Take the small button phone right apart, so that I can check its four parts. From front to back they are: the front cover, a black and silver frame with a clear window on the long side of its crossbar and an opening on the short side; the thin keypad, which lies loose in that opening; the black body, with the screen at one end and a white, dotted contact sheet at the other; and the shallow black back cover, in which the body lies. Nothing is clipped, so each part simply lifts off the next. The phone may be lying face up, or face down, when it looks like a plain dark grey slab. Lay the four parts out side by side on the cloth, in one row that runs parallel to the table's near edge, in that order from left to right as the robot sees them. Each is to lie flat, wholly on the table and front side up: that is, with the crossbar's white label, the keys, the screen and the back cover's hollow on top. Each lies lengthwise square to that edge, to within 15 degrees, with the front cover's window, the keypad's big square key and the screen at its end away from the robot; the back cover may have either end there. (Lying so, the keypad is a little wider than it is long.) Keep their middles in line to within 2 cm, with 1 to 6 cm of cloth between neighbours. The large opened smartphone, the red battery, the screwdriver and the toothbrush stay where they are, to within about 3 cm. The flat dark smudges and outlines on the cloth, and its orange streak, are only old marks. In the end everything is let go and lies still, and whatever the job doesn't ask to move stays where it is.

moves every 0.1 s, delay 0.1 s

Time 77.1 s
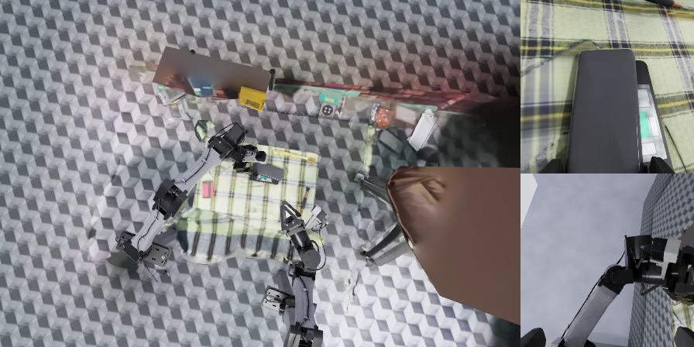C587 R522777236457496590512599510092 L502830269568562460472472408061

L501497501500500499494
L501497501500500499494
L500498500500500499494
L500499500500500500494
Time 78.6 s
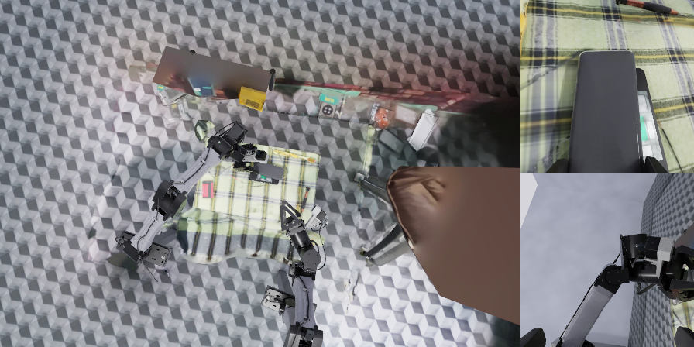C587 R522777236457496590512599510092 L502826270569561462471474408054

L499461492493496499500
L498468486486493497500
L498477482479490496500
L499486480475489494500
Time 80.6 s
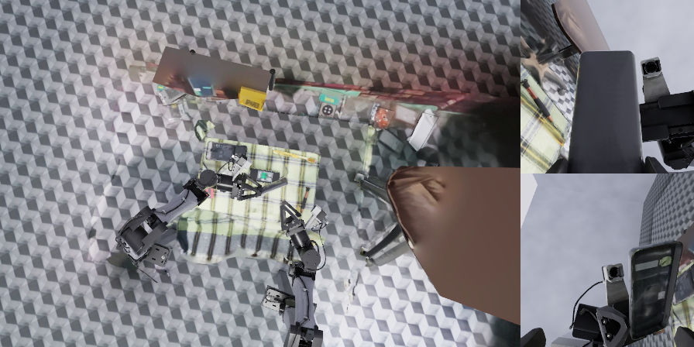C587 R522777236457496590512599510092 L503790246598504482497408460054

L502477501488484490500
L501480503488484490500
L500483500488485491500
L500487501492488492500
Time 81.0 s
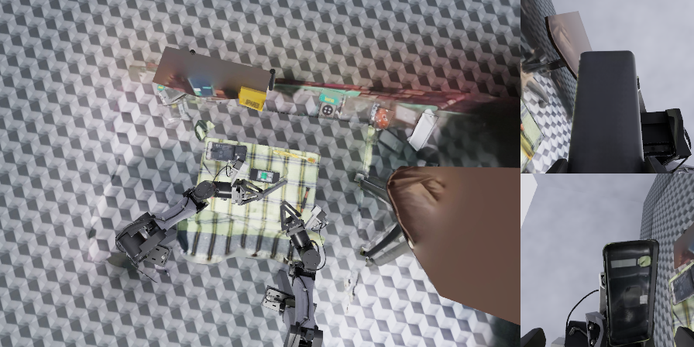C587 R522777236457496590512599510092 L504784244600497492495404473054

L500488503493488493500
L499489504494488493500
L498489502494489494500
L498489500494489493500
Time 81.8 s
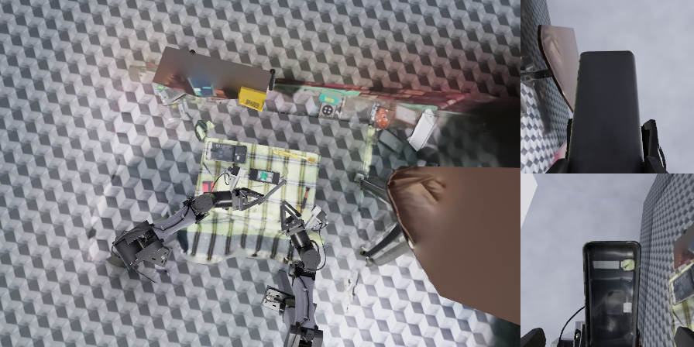C587 R522777236457496590512599510092 L505779241599491505492401487054

L497497506500493496500
L497498505501494496500
L497499504501495496500
L498498503501496497500
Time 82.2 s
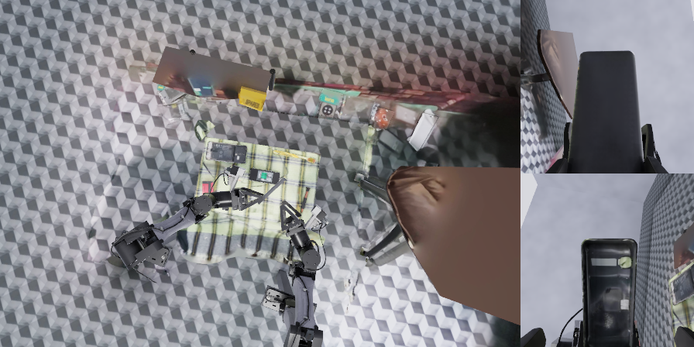C587 R522777236457496590512599510092 L505778242599490508491401488054

L500498501501497498500
L500501501
L500503500
L500504501
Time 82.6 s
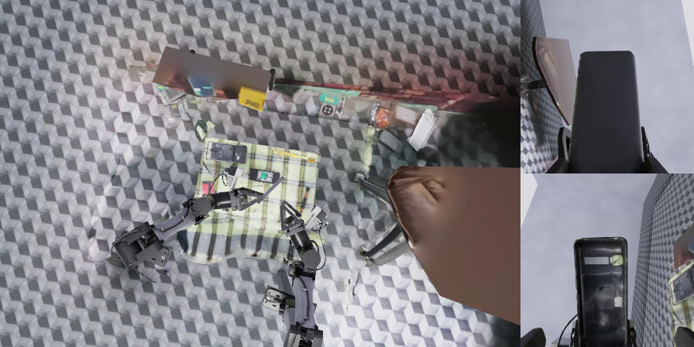C587 R522777236457496590512599510092 L504777242598487511488402487054

L501504500
L501504500
L501504500
L501504500
L501504500
L501504500
L501504500
L501504500
L501503500
L501503500
L501504500
L501503500
L501503500
L501503500
L501503500
R494497511501501500500 L501503500
R489495520502502500500 L501502500
R490494521502503500500
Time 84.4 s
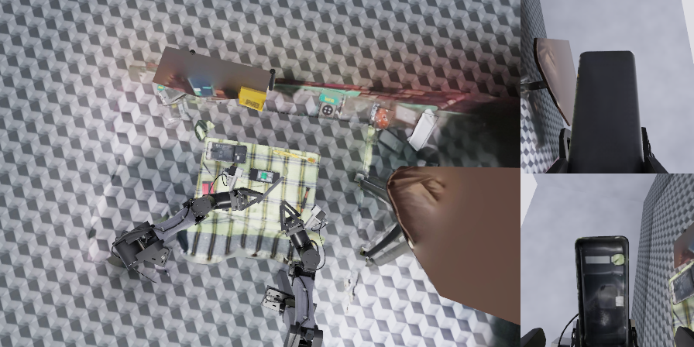C587 R520777237456496590512599510092 L504777242599487511489402487054

R494490523504504500500
R498488521505506500500
R497488522505506500500
R498488519505505500500
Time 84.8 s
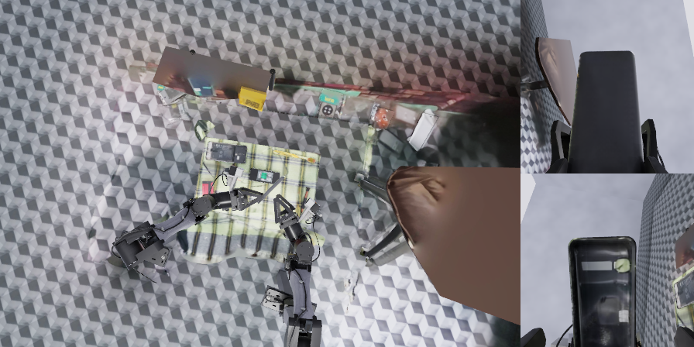C587 R516777242457496590512599510092 L504778242599488511489401487054

R500488515505505500500
R502489514504504500500
R501490513504503500500
R501491512503503500500
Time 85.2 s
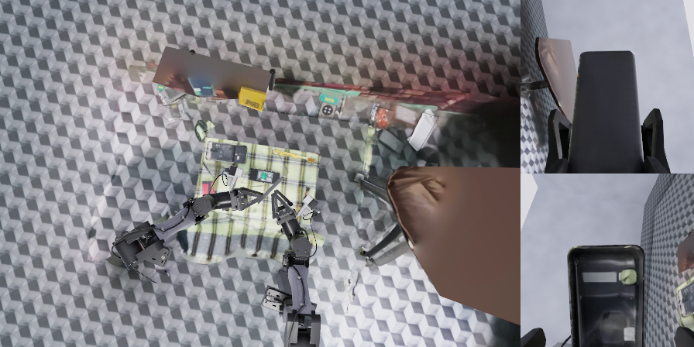C587 R515776246458495591512599511092 L504778242599488511489401487054

R500493512503503500500
R499493512503502500500
R500494511503502500500
R501493508503502500500
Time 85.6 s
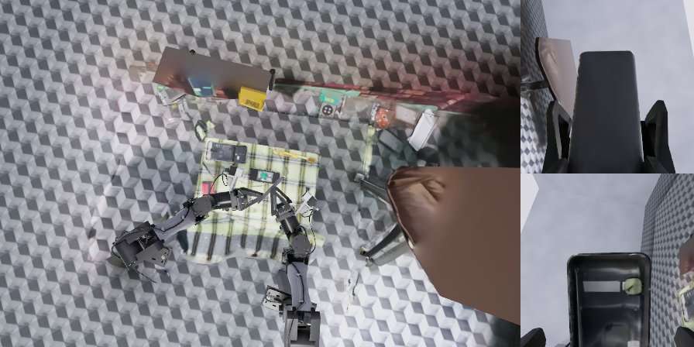C587 R514776248459495591512599511092 L504778242599488511489401487054

R502493506503502500500
R502492505503502500500
R502492505503502500500
R502492505503502500495
R501493504503502500495
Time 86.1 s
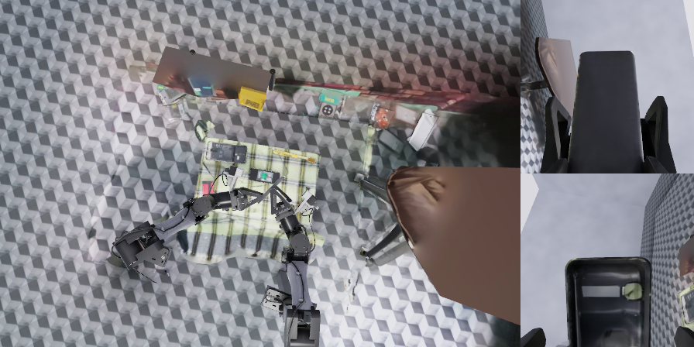C587 R514776249459494591512599511091 L504778242599488511489401487054

R501496503502501500494
R500498501501501500494
R501499501500500500494
R500499500500500500494
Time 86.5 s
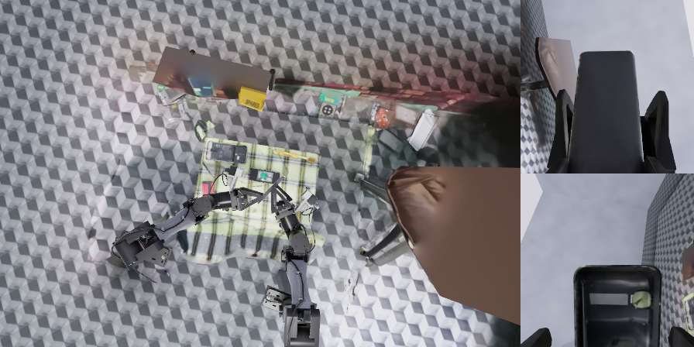C587 R514774250461493592512598513083 L504778242599488511489401487054

R500500500500500500494
R500500500500500500494
R500500500500500500494
R500500500500500500494
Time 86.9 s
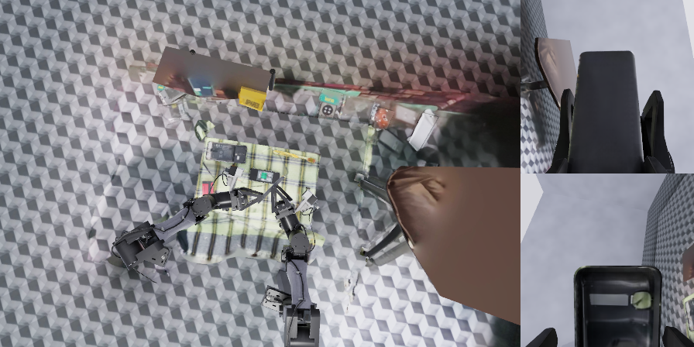C587 R514774250461493592512598513074 L504778242599487511489401487054

R500500500500500500495
hold
hold
hold
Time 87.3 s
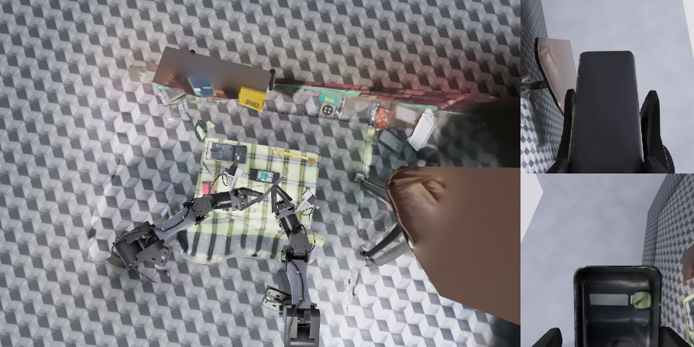C587 R514774250461493592512598513069 L504778242599487511489401487054

hold
R500501500500500500495
R500501500500500500495
R500500500500500500494
R500501500500500500494
R500501500500500500494
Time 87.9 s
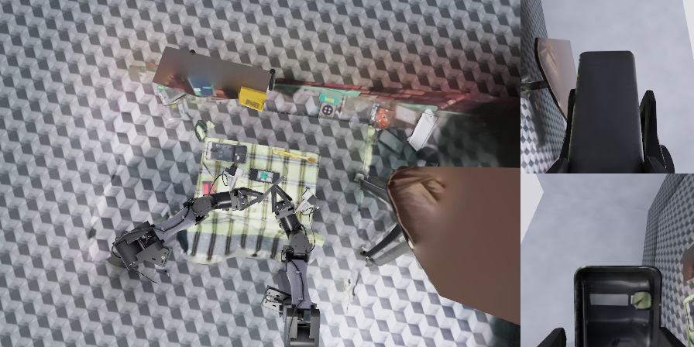C587 R515774250461492592512598513062 L504777242599487511489401487054

R499500499500499500494
R499499499500499500494
R499499499500499500494
R499499499500499500494 L499502500
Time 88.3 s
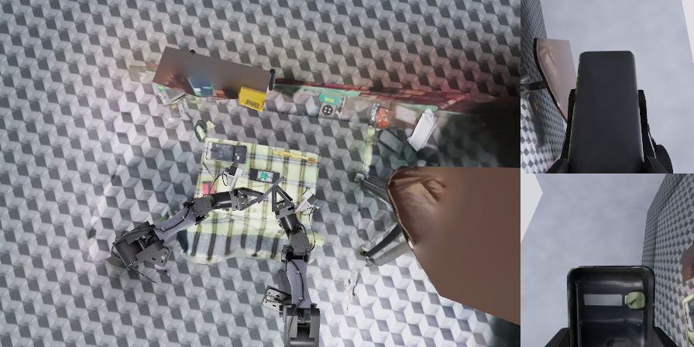C587 R515775251461493592512598513055 L505777242598487511489402487054

R499499499500499500495 L499502500
R499499499500499500495 L499502500
R500499499500500500507 L499502500
hold
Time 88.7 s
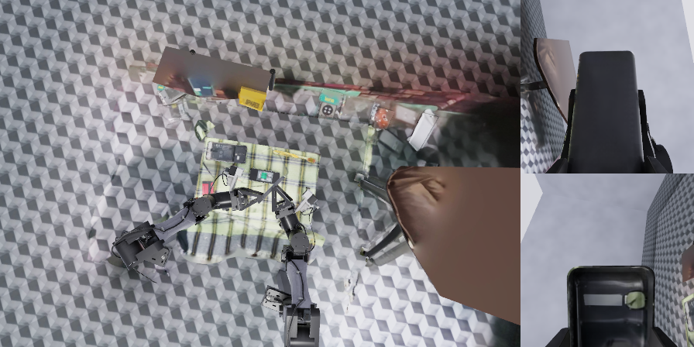C587 R515775251461493592512598513054 L505777242598487511489402487054

hold
hold
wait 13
L500501500500500500518
L500501500500500500518
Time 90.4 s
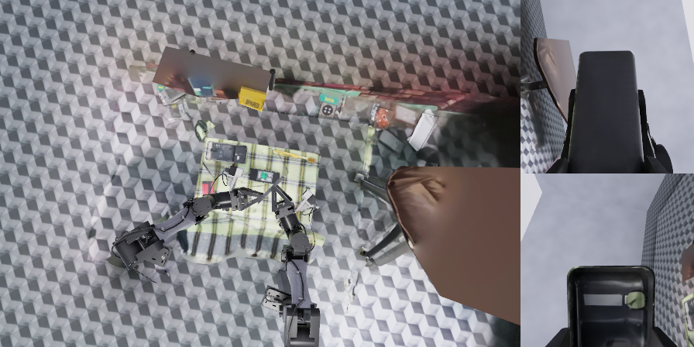C587 R515775251461493592512598513054 L504777242599487511489401487057

L500500500500500500511
L501498501
R500503500 L501498501
R500503500 L501498501
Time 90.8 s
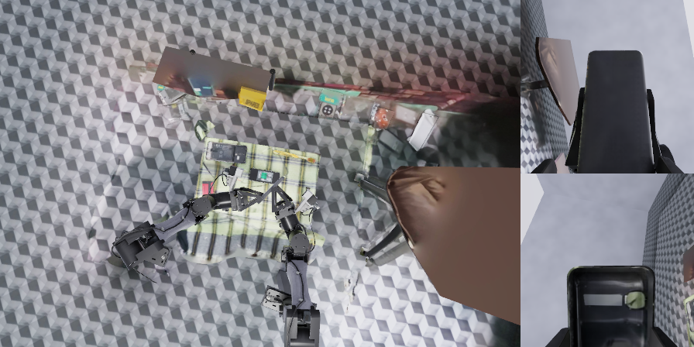C587 R515774250461492592512598514054 L504778242599488511489401488071

R505505489 L486500499
R510507478 L471503498
R509507479 L472501496
R510505484498498494500 L474496503505502500500
R508509489494495487500 L480484504512506499500
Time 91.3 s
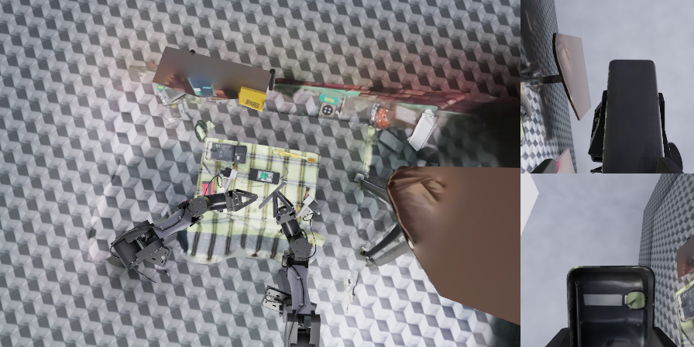C587 R516776245461495592513599511054 L499786241599494512495401491071

R507522491489494481500 L483483502518511502500
R505531493485493478500 L487488501522513505500
R503535496483492476500 L493494500523515509500
R504536497482491475500 L498496501524517510500
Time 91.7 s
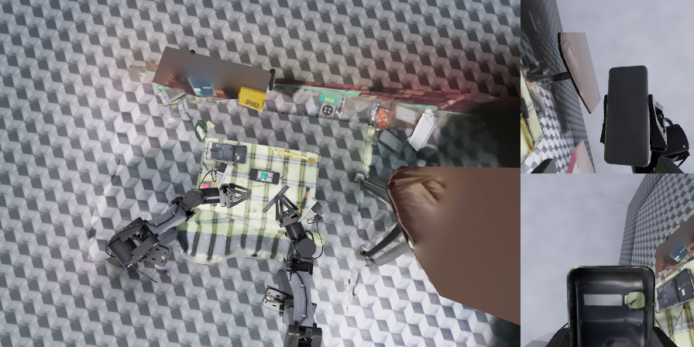C587 R519780243458508591528596504054 L494786244600497504498402479071

R505535495482491475500 L499495503524517511500
R505536493482491475500 L498497503524517511500
R505536492481491475500 L497500503524517512500
R506537491481491475500 L497501503523517512500
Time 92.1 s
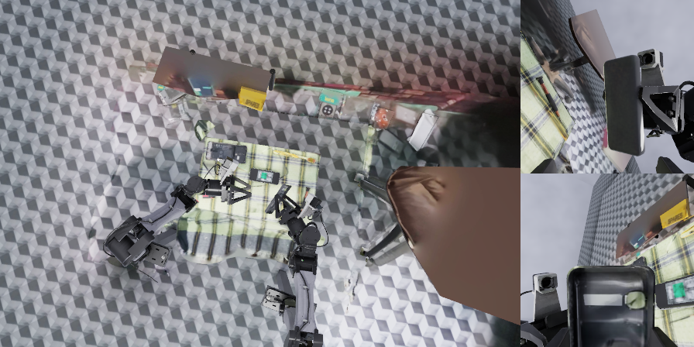C587 R520788242457532584550586493054 L494789247599510491506409459071

R509538492481492475500 L496502503523517513500
R510543492480493475500 L495505503522517513500
R511548492478494474500 L493509503521517514500
R512550491478495474500 L492515503520517516500
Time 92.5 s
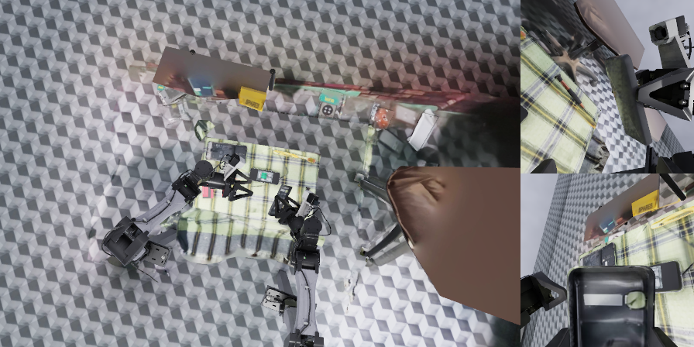C587 R522793241460551576569571488054 L495789250595525481508423437071

R510547491478494474500 L491521503518516517500
R510545490478494474500 L490527502517516518500
R511544491479494474500 L488528503516515519500
R513543490479494473500 L487526505517514519500
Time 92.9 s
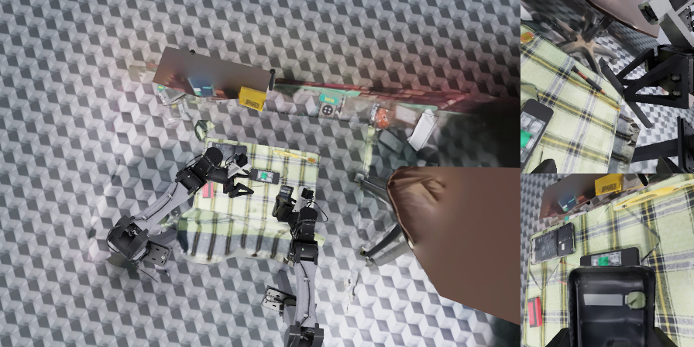C587 R524802240471571564584551482054 L496792252588541475505440420071

R513543489478494473500 L487524506518514519495
R514542489478494473500 L486523506518514519495
R514541488478494473500 L486523505518514519500
R515541487478494473500 L487522503518514519500
